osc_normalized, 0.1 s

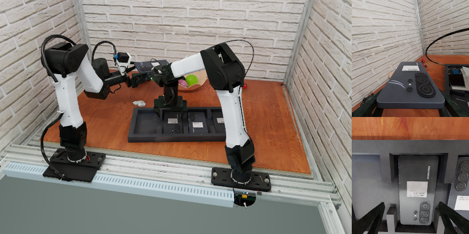R 272 -5 61, 22 7 -97, 20 -98 -3, 91. L 389 147 212, 62 -78 10, -75 -62 -23, 78. Camera -601 -174 701, 80 13 -59, 16 -99 0

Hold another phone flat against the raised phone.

[-0.002, 0.002, 0.001, 0.000, 0.000, 0.000, -0.98, 0.000, 0.000, 0.000, 0.000, 0.000, 0.000, 0.19]
